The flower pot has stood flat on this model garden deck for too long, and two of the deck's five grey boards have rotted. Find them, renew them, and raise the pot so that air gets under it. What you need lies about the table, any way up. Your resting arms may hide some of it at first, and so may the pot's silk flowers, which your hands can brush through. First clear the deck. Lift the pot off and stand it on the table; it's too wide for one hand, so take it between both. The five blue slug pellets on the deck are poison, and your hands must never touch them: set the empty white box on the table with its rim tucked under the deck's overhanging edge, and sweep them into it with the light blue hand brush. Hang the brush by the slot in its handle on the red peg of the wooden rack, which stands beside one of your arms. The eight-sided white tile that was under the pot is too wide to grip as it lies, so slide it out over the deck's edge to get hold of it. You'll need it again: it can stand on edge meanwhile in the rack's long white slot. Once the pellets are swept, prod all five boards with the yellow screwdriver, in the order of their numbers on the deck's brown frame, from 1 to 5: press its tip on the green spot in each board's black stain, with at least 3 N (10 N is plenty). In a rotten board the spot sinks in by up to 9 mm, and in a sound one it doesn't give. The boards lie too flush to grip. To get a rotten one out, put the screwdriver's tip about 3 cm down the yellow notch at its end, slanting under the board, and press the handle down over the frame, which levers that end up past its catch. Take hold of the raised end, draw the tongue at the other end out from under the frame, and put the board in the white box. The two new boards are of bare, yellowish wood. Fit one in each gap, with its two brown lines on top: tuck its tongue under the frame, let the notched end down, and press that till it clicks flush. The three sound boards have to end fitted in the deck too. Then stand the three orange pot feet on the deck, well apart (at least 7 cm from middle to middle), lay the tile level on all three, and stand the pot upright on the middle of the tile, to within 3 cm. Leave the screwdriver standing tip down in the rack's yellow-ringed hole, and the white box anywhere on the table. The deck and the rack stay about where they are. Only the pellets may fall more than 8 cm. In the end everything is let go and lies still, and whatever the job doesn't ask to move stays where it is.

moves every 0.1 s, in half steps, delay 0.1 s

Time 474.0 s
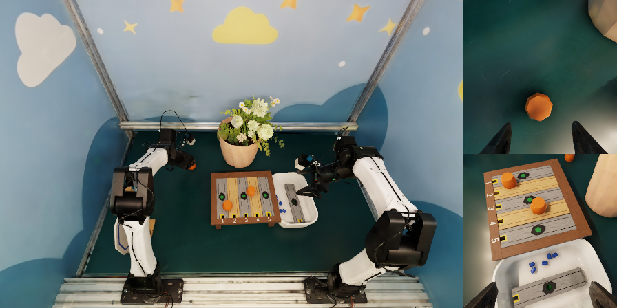C550 R563671356431571514521500598091 L454706407530582549586499449057

L503520505
L504540509
L507558514
L507568514498498501500
L506570513
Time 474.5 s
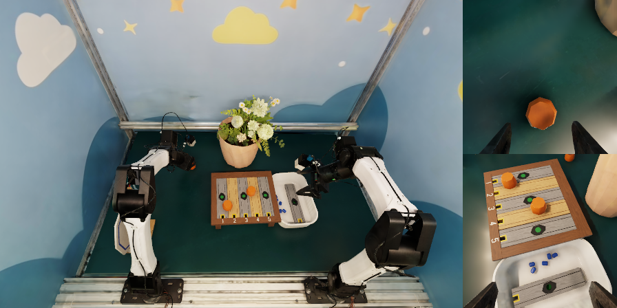C550 R563671356431571514521500598091 L454709409530581550586499449058

L506568513
L503548507
L504530500
L504514494
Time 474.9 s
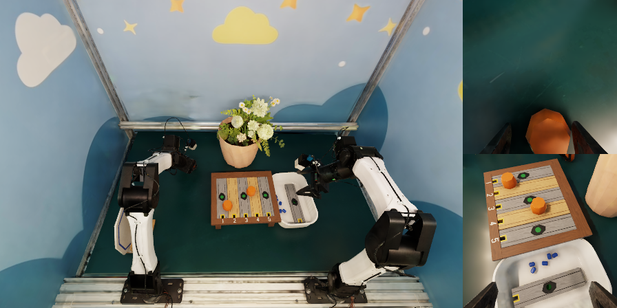C550 R563671356431571514521500598091 L454719412530581550587499450058

L503508492
L504512489499500503460
L503512488496500502460
L503512488496500502461
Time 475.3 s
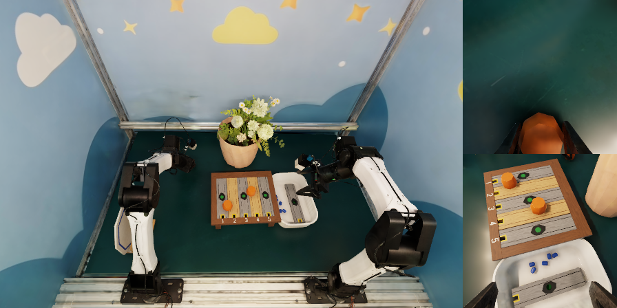C550 R563671356431571514521500598092 L454719413530581551587499450039

L500512487495500503462
L500512487495500503462
L500486485495500503490
L500460485495500503490
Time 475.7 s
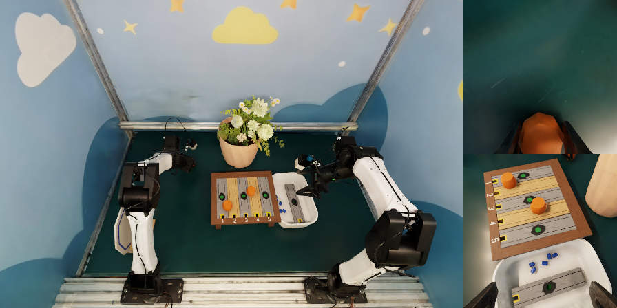C550 R563671356431571514521500598092 L454719413530580552587500451039

L500434485494500501490
L498408492
L496410506
L498416519511498499490
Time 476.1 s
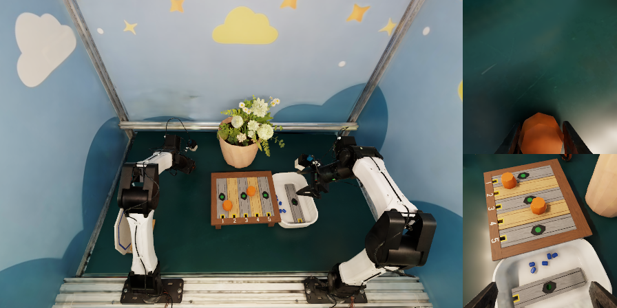C550 R563671356431571514521500598092 L455718408529584546587497450039

L498432519511498499490
L498444519511500499490
L499446521511500499490
L498442525513500499490
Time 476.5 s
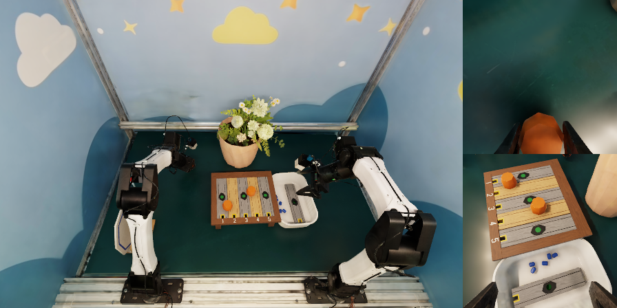C550 R563671356431571514521500598092 L455715408528585545587497451039

L498446523513500499490
L497458517511500499490
L497480508506500499490
hold
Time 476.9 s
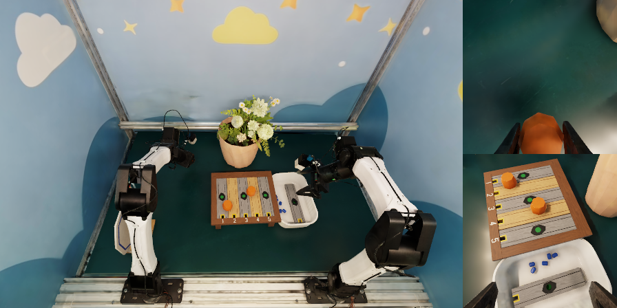C550 R563671356431571514521500598092 L455708411529582550587499451039

L497508499
L500508500
L502508499
L502508499
L500508500
L500508500
L502508499
L502508499
L502508499
L524476480499508498490
L546446461497516499490
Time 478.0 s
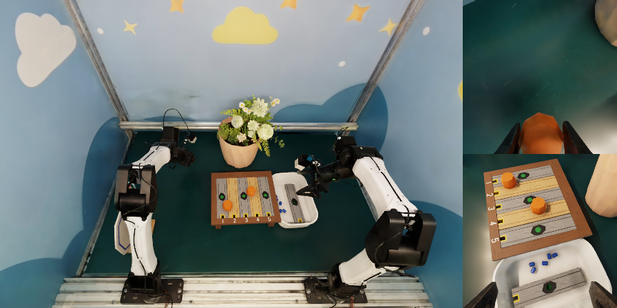C550 R563671356431571514521500598092 L455707411529581550587500451040

L569424439497526499490
L588406424500532500490
L589414421500534500490
L578438422497532499490
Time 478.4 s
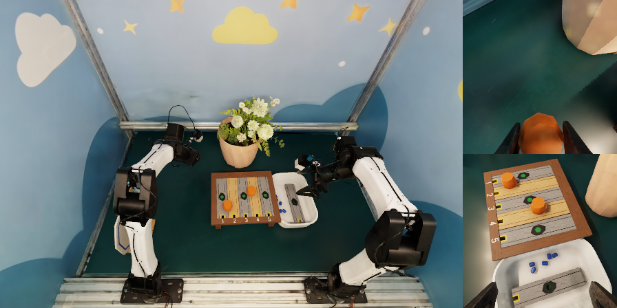C550 R563671356431571514521500598092 L462699406533581548583500443040

L564466424492528502490
L558484422490526502490
L562484420490528502490
L564478424494528501490
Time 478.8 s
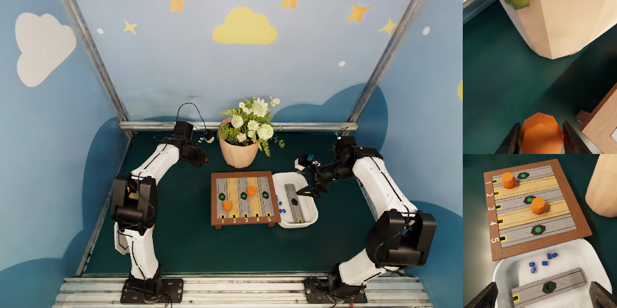C550 R563671356431571514521500598092 L476690397541581543572500431040

L566476425496528502490
L568482424496528502490
L564488424496528502490
L563506427496528500490
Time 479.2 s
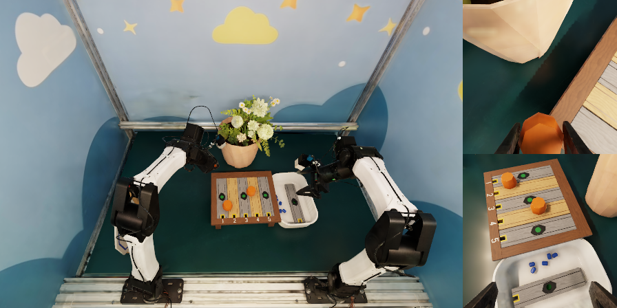C550 R563671356431571514521500598092 L487687388546581537562500421040

L554516431496526500490
L549520440496522502490
L535508462500516500490
L522508476504510498490
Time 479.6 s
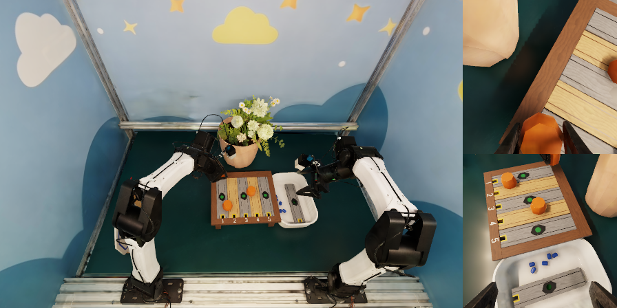C550 R563671356431571514521500598092 L496691378549583528552498414040

L512514488505506497490
L509520487504506498490
L508510489504506498490
L508506494504506498490
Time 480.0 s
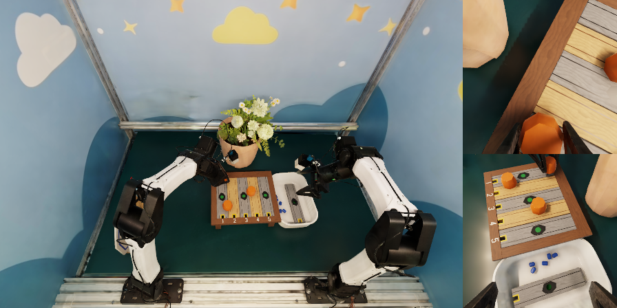C550 R563671356431571514521500598092 L497695376549583527550498413040

L508508494504504498490
L506514493
L505518491
L506518493
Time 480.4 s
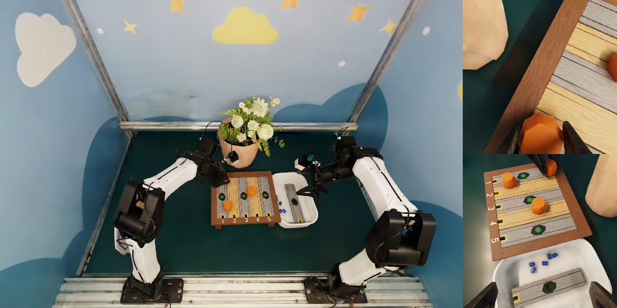C550 R563671356431571514521500598092 L498696376550582528549499413040

L506516493
L505514491
L505512491
L505510491
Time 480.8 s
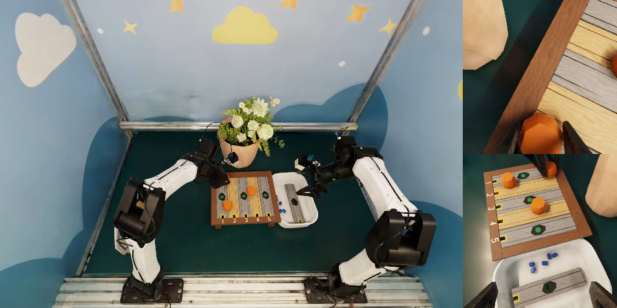C550 R563671356431571514521500598092 L498698376550581529549500413040

L505508491
L504510489
L504510489
L504508489
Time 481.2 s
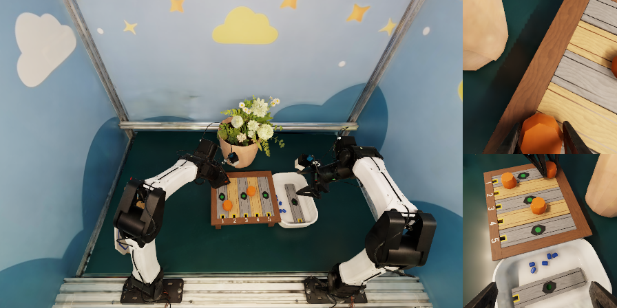C550 R563671356431571514521500598092 L498698376551581529549500413040

L502506495
L501504497
hold
L499504498
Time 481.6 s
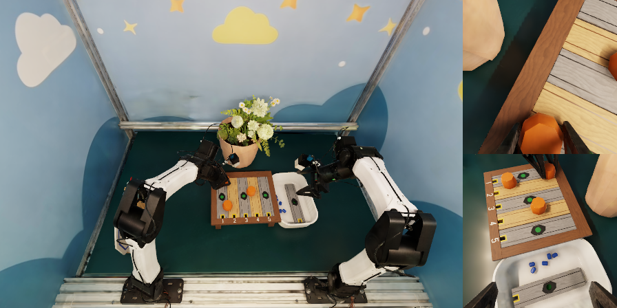C550 R563671356431571514521500598092 L499698376551582528548500412040

L499504498
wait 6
L499502498498500501516
L499502498498500501516
L499502498498500501514
hold
hold
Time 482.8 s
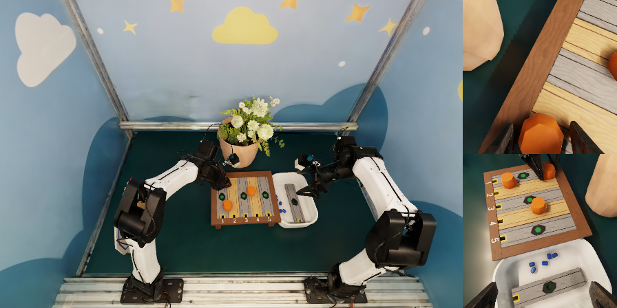C550 R563671356431571514521500598092 L499698375551582527548500412053

hold
L498464501
L498426501
L478402490502492499500
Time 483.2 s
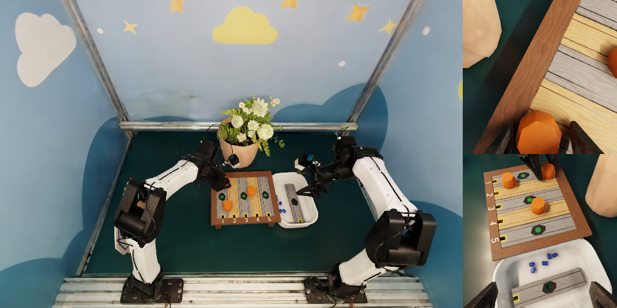C550 R563671356431571514521500598092 L498698374550583525548498412053

L458392480502484499500
L432410459498478501493
L420422456499472503493
L412444457497468504500
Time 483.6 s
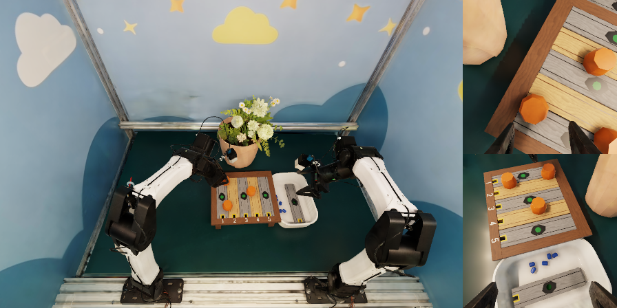C550 R563671356431571514521500598092 L494686371550582527551498414049

L409466452492466506495
L409474452493464508500
L410474454493464508500
L407470453494464507495
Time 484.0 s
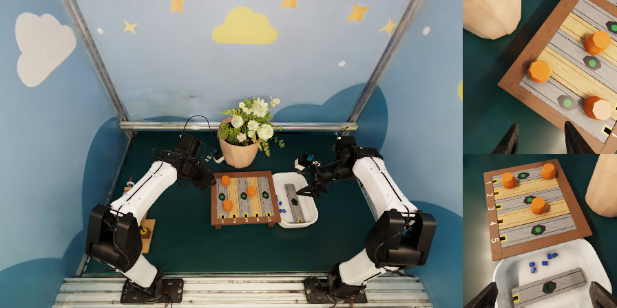C550 R563671356431571514521500598092 L484681365545584530561496421043

L407468453494464507495
L409474452494464507500
L410478449494466507495
L409480447493466508495
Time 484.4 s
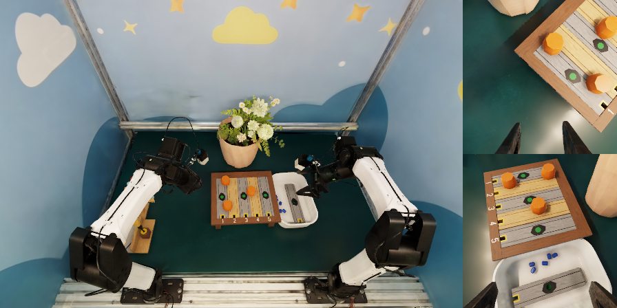C550 R563671356431571514521500598092 L471676358539586534572495431039

L409482447493466508500
L410482445493466508495
L411486442493466508495
L411486442493466508500
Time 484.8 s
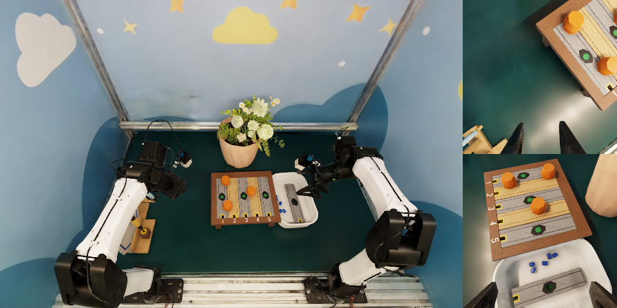C550 R563671356431571514521500598092 L457673350531588537583494445031

L413488441491468509500
L412490439491468509500
L415490440491470509500
L416490438492472511500
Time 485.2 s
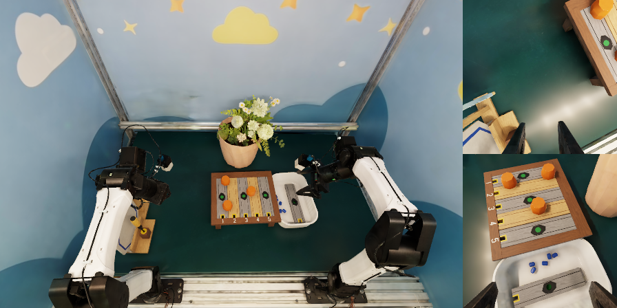C550 R563671356431571514521500598092 L443671343523590538592493461030

L418490437492474511500
L420490438492476511500
L420490438494476511500
L421488440494476511500
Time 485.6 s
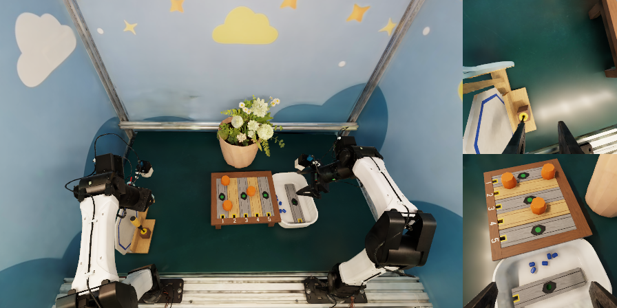C550 R563671356431571514521500598092 L430671335515592537597493477030

L427486443496478511500
L449486457496486511500
L460486466498490510500
L462486471500492509500
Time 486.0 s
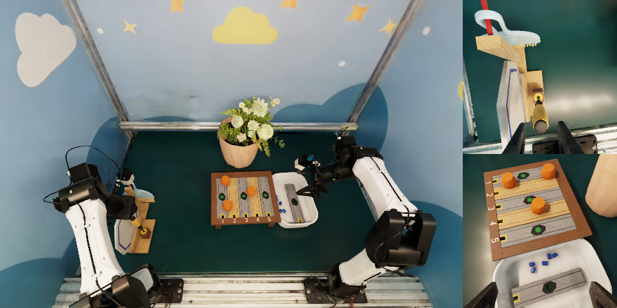C550 R563671356431571514521500598092 L420671328509593535599494490030

L460486470500490509500
L464486475500492509500
L473486480500494509500
L476486482500496509500
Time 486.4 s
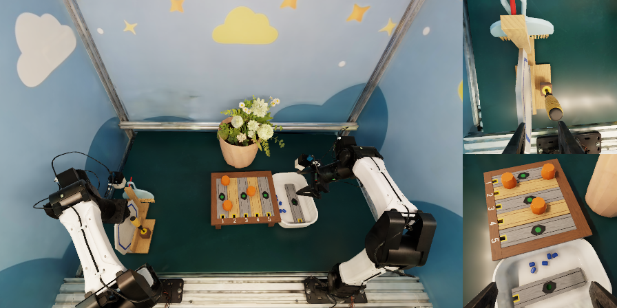C550 R563671356431571514521500598092 L414671324506594534600495495030

L477486484502494508500
L477486484502494508500
L477486484499494507500
L480488485499494507500
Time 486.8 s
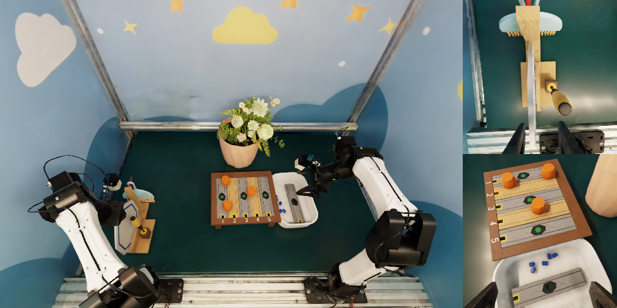C550 R563671356431571514521500598092 L411671322504594534600496498030

L486488489501496506500
L489488492501498506500
L492488493501498506500
L494486492501498506500
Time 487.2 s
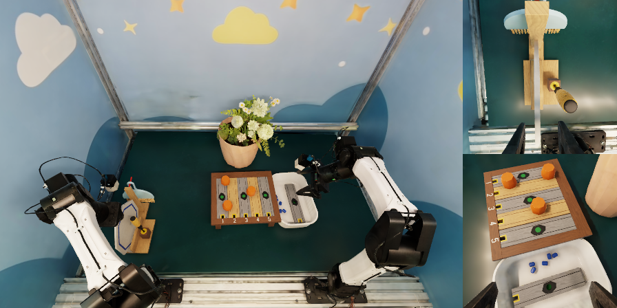C550 R563671356431571514521500598092 L410671322504594533600497499030

L495486494501498506500
L494486492501498506500
L495488494501498506500
L495492494
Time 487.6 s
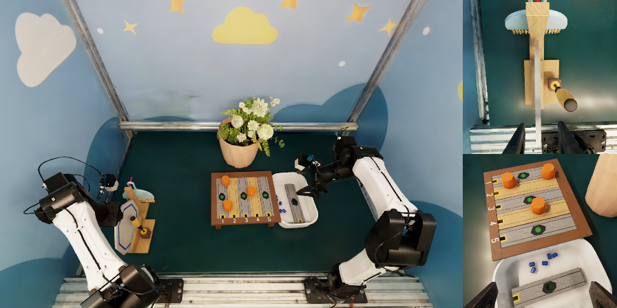C550 R563671356431571514521500598092 L410670321503594533600497499030

L498494496
L499496498
hold
hold
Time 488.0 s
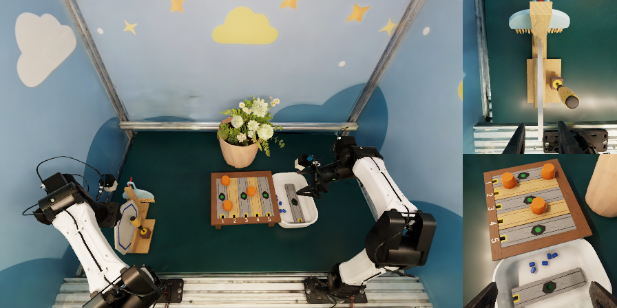C550 R563671356431571514521500598092 L409669321501594533600499499030

hold
L500518509
L498536519
L498548523
L498556525
L494550525
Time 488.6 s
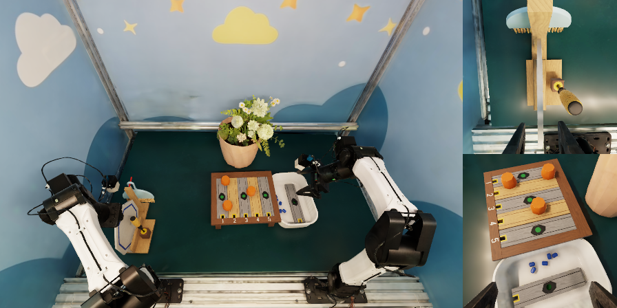C550 R563671356431571514521500598092 L409673322501594533600499498030

L493548523
L493534519
L495524513
L496516511
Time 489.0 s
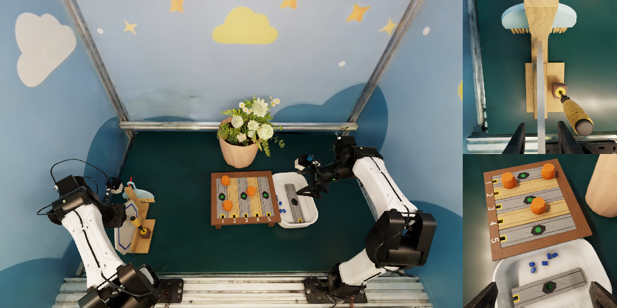C550 R563671356431571514521500598092 L409678324501594533600500499030

L499516507
L500516504499496498470
L502514504499498498470
L499508503499498498489
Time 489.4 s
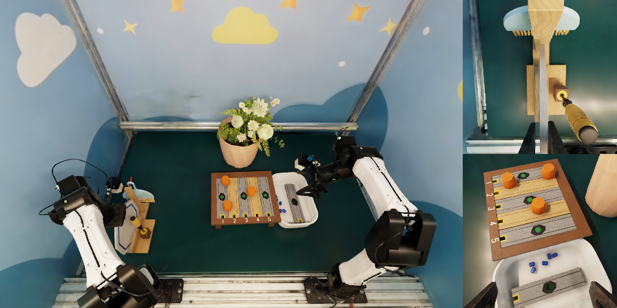C550 R563671356431571514521500598092 L409679325500594534600500500008

L499506503
L499506503500498500495
L499506503500498500495
L498476501
L496444502
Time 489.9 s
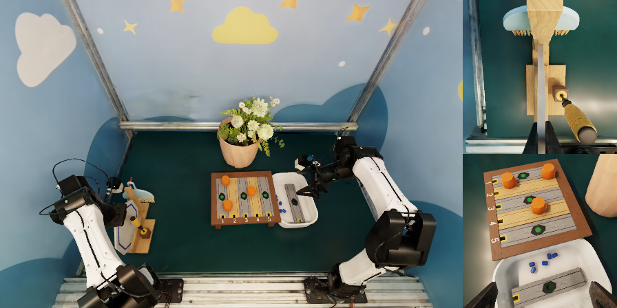C550 R563671356431571514521500598092 L409679325500594534600500500006

L498414501
L500390500
L503414496
L503448492
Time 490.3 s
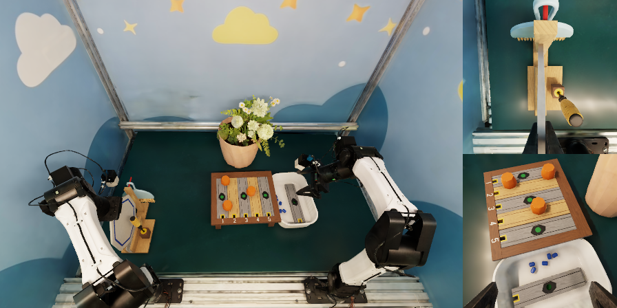C550 R563671356431571514521500598092 L408669326500594534600500501006

L508478489
L507484490
L504482494
L503480496
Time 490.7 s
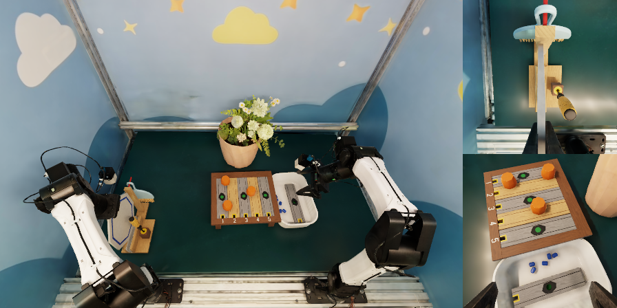C550 R563671356431571514521500598092 L408667326500595533600499501006

L503482496
L502486499
L502494499
L502496499
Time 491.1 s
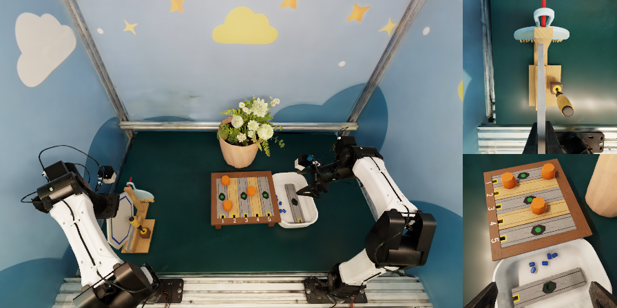C550 R563671356431571514521500598092 L409665325500594533600500501006

hold
hold
hold
hold
